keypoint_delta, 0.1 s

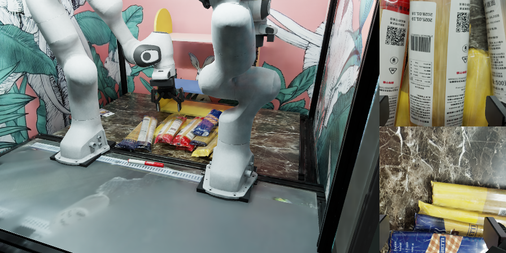R 260 293 1203, 1 100 -3, -31 -3 -95, 85. L -90 463 1209, 8 100 -1, -98 8 18, 85. Camera 598, 0 41 91, 100 0 0

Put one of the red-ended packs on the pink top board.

L504513498502501499501500495
